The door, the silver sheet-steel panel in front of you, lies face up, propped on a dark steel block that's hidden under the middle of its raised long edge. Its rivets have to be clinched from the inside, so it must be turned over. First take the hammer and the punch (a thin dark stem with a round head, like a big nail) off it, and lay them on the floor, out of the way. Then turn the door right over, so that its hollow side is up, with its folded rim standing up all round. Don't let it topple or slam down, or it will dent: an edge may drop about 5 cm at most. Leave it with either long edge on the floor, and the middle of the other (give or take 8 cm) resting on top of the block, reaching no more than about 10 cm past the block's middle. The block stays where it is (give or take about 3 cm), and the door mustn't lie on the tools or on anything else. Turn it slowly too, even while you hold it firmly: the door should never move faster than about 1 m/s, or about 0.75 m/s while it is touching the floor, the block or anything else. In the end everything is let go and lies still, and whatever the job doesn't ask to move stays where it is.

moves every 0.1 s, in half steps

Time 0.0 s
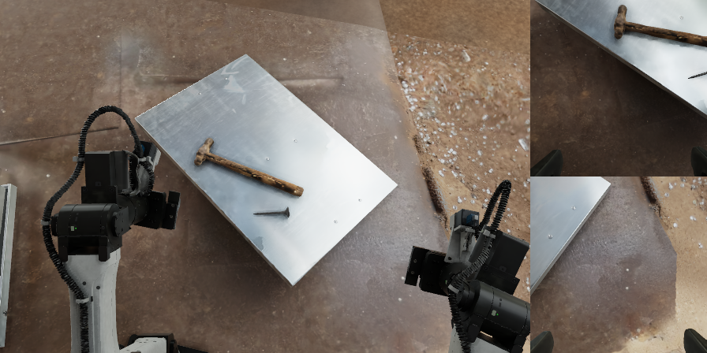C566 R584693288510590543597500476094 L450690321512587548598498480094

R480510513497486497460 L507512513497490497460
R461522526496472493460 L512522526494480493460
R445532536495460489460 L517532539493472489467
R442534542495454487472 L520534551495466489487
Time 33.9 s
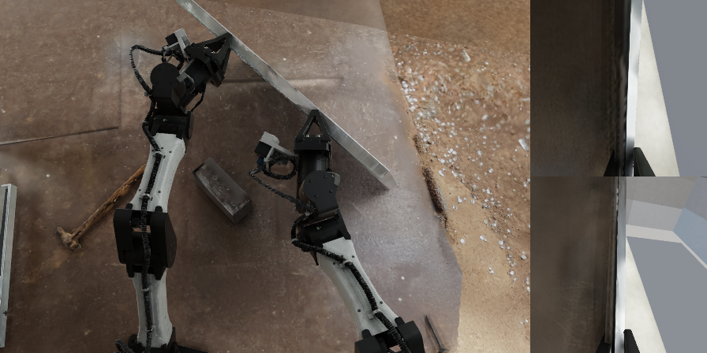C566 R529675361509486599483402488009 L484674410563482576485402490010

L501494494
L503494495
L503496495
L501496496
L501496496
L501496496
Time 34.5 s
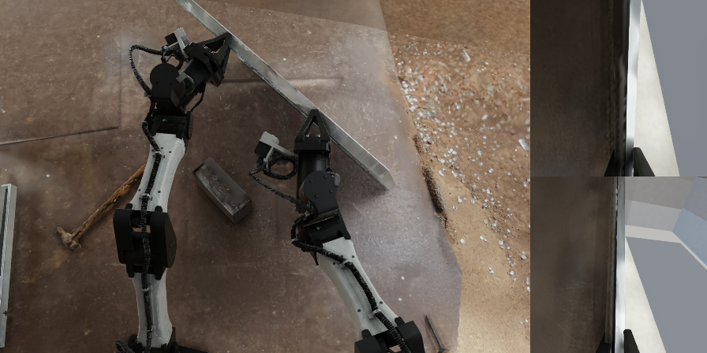C566 R529675361508486599483402487009 L484674410563482575485402489010

L501498496
L501498496
L501498496500502500506
L501498496
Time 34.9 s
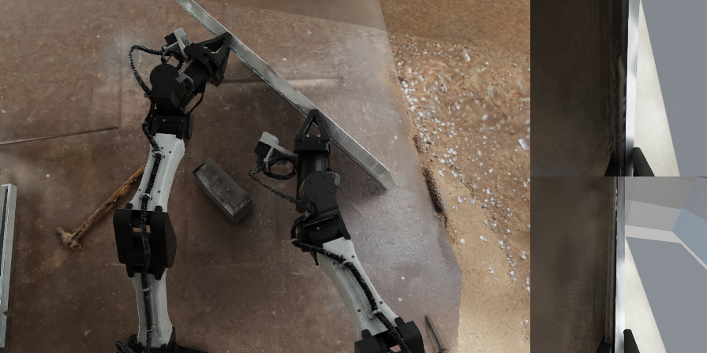C566 R529675361508485599483402487009 L484674410563481575484402488009

hold
R504502499
R504502499
R504502499
R504502499
R506486501500506500490 L512484505498506500490
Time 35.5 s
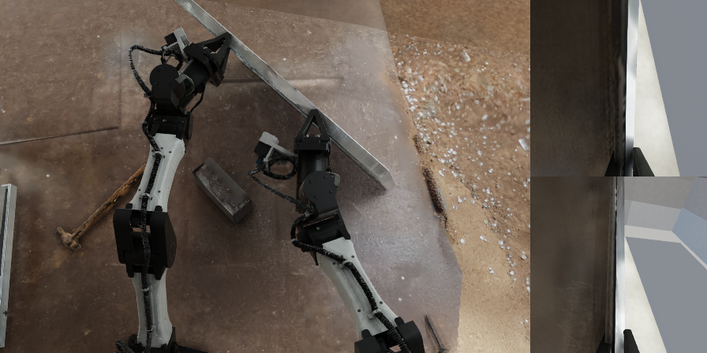C566 R529675361508485599483402487008 L484674410563481575484402488009

R511472504501510498491 L522468513500510498491
R499466486500516498492 L517462504500514498492
R485476471496522499493 L514474497498520499493
R469498454487524499500 L509504488492522500500
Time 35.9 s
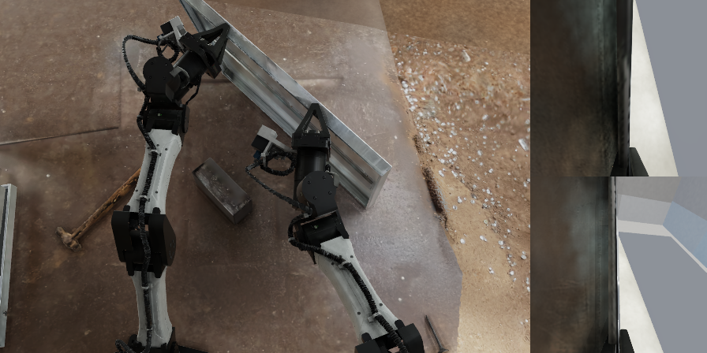C566 R528668360511479597483403481003 L484665409565477572483403484003

R500500500500500500500 L500500500500500500500
R500500500 L500500500
R510500508 L505500503
R505500505 L505500503
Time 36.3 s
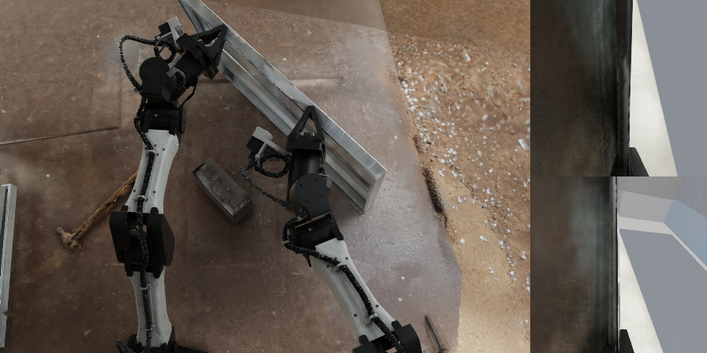C566 R526668359513480597482403482003 L482666408566477571483403485003

R506500507 L505500503
R495496489497500503497 L507498496496502501497
R487492470493506506497 L509494488493510504497
R484490450490514509497 L515490476489516507497
R478486431487520513497 L519488467488522509497
R479486419485524516497 L529486458484526512497
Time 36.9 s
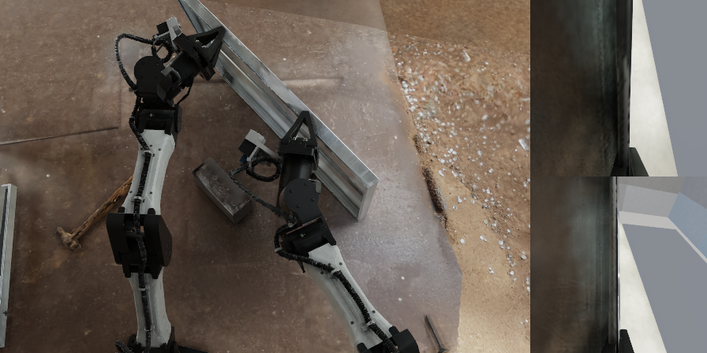C566 R523667356517482597483403485003 L482665407569479569484402487003

R486486413485526516497 L536484454484526512497
R489490412485524514497 L542488451485526514497
R491490412485524514497 L543492449483526514498
R494492413486522511497 L545492448484524512498
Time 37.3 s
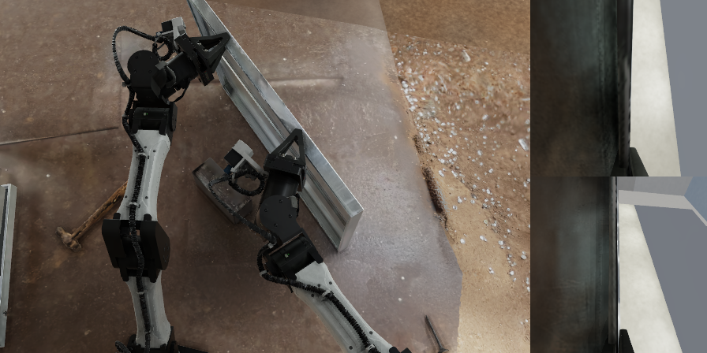C566 R519665343532489594490401492003 L485663399580487559489401493003

R497494418488520509497 L544494451484522512498
R499494428489518507497 L541496457486518510498
R502496440491514504497 L538496462487514507498
R506496447490512502497 L534496469489512505498
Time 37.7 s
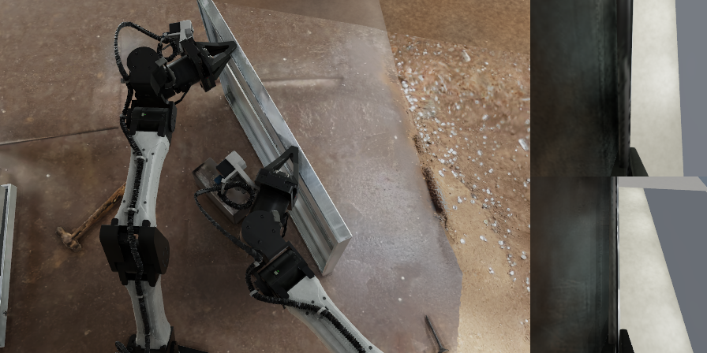C566 R517665335540494591494400496003 L489663394585492551493400496003

R506496455492510502497 L530496472489508505498
R507496459492508500497 L529496475488508503498
R507494461492506500497 L527496477488506503498
R508494463492506500497 L526496478488506503498
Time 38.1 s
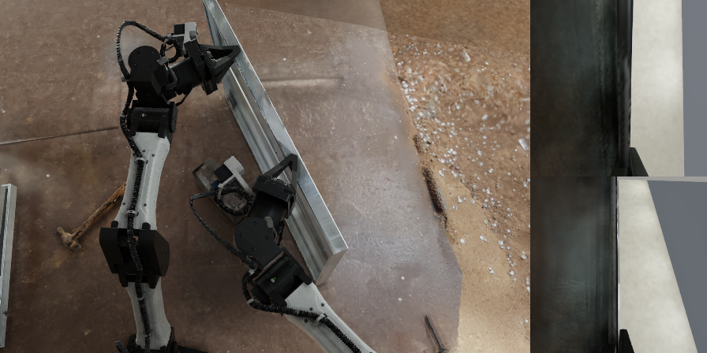C566 R517665331544496590496400497003 L491663391588494548495400497003

R508494463492506500497 L526496478488506503498
R506494466494506499497 L524494480490504502498
R506494472493504497497 L521494485490502500498
R507494476493502497497 L518494488490502500498
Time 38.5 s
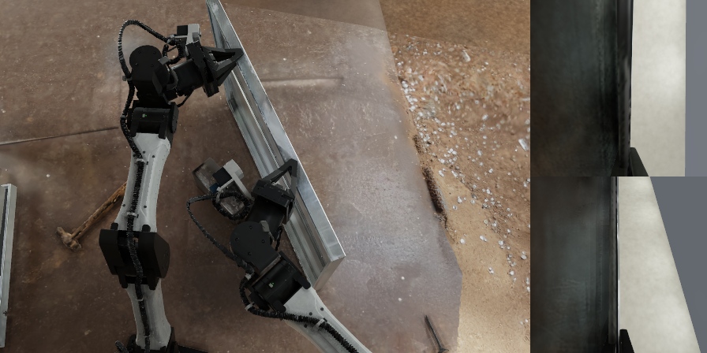C566 R517665329546497589498400497003 L492663389589496546496400498003

R508494480493502497497 L517494492490500500498
R508494482493502496497 L515494492492500500498
R506494482495502495497 L515494492491500498498
R506494482495500495497 L515494492491500498498
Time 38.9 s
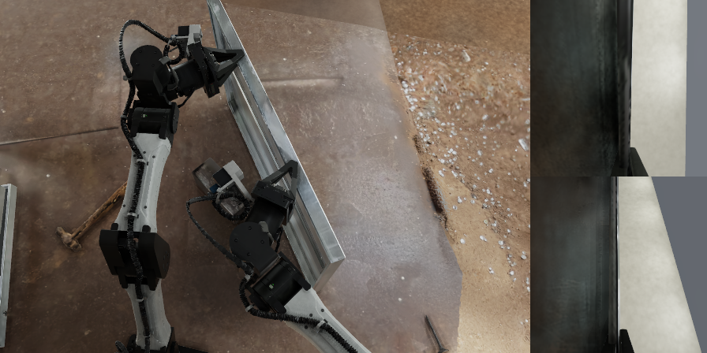C566 R517665328547497588498400498003 L493663389589497545497400499003

R507494486495500495497 L511494495491498498498
R504494491495498495497 L506492499493496497498
R500494498497496495497 L496490501493496497498
R494494501499494494497 L489490505495494497498
